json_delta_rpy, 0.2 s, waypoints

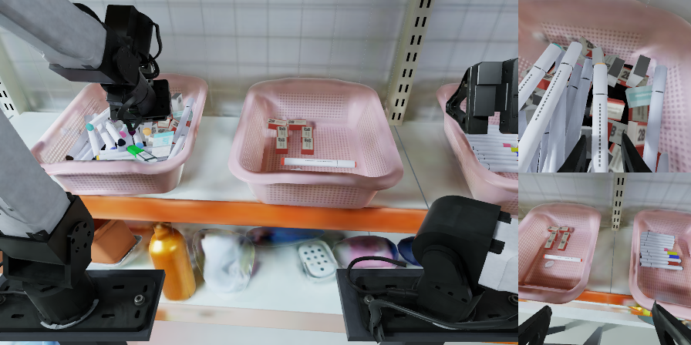R 108 -271 234, 84 3 -54, 3 -100 -1, 92. L 364 206 84, 70 8 -71, 13 -99 2, 30. Camera -246 -16 425, 78 2 -62, 1 -100 -2

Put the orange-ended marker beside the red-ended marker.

{"right": {"position": {"x": 0.0, "y": -0.1, "z": 0.1}, "rotation": {"roll": 0.0, "pitch": 0.0, "yaw": -0.1}}, "left": {"position": {"x": 1.6, "y": 3.4, "z": 2.4}, "rotation": {"roll": 0.5, "pitch": 0.0, "yaw": 0.5}, "grip": 0.34}}
